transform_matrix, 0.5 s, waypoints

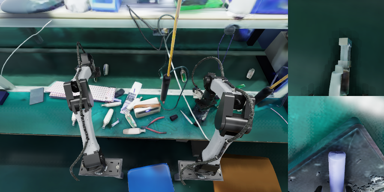R 322 -302 30, -10 -4 -99, 37 -93 0, 24. L 593 399 10, 53 13 -84, 25 -97 0, 49. Camera -80 12 836, 52 3 -85, 3 -100 -2
right matrix: 0.924 0.368 -0.100 0.322 0.366 -0.930 -0.036 -0.302 -0.106 -0.003 -0.994 0.030; gripper: 0.024
left matrix: 0.810 0.246 0.533 0.593 0.206 -0.969 0.135 0.399 0.550 0.000 -0.835 0.010; gripper: 0.049

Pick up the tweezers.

right matrix: 0.928 0.362 -0.086 0.321 0.361 -0.932 -0.035 -0.302 -0.093 0.001 -0.996 0.052
left matrix: 0.808 0.254 0.532 0.591 0.216 -0.967 0.132 0.398 0.548 0.008 -0.836 0.050; gripper: 0.050
